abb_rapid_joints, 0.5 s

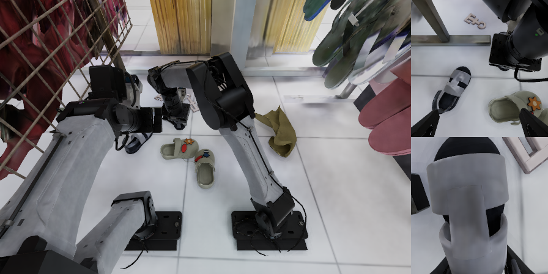R joints 39 134 108 -58 7 49, 383 110 15, 16 -4 -99, -19 -98 1, 49. L joints 8 50 40 -40 5 6, 260 189 158, 66 0 -75, 0 -100 0, 95. Camera -113 -1 561, 61 1 -79, 0 -100 -1
T_ROB_R: MoveAbsJ [38.9,134.1,107.6,-57.7,7.4,49.1], vmax, fine, tool0;
T_ROB_R: g_MoveTo 49.1;
T_ROB_L: MoveAbsJ [7.6,50.0,40.3,-39.7,5.0,5.6], vmax, fine, tool0;
T_ROB_L: g_MoveTo 94.6;

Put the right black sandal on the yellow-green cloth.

T_ROB_R: MoveAbsJ [32.5,113.9,91.4,-60.9,6.4,38.6], vmax, fine, tool0;
T_ROB_R: g_MoveTo 29.2;
